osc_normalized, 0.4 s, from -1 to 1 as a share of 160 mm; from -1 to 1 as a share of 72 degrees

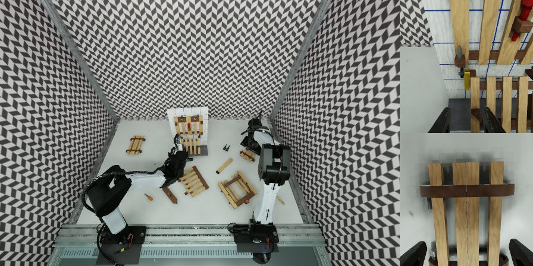R 445 -372 40, 20 -17 -96, -65 -76 0, 82. L 396 60 150, 96 6 -28, 6 -100 -1, 31. Camera -113 -59 887, 63 1 -77, 0 -100 -1

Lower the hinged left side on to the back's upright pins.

[0.015, -0.007, -0.048, 0.000, -0.002, -0.001, -0.81, 0.000, 0.000, 0.000, 0.000, 0.000, 0.000, 0.30]
